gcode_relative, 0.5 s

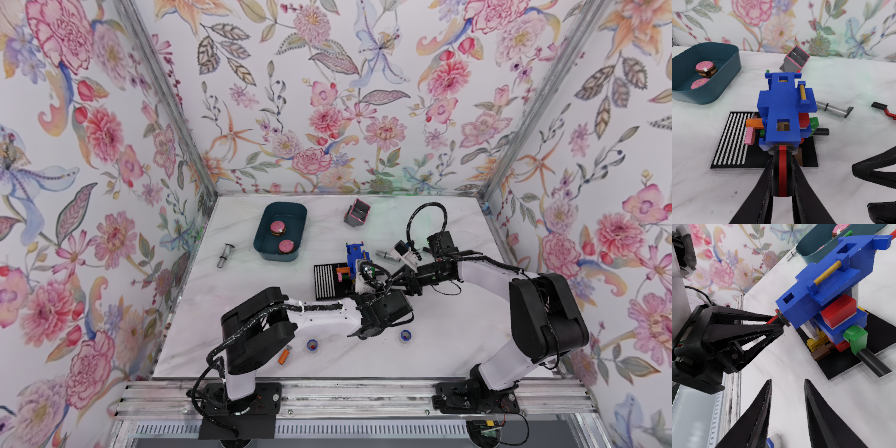R 272 -95 117, -3 88 -48, 79 -27 -55, 33. L 275 -10 120, 86 6 -51, 10 -99 3, 18. Camera -124 71 882, 63 -1 -77, 0 -100 1

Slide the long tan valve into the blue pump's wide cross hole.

T1 G91 G1 X0.0 Y0.0 Z0.0 A0.0 B0.0 C0.0 S32.7
T2 G91 G1 X0.0 Y0.0 Z-0.8 A0.0 B0.0 C0.0 S15.0
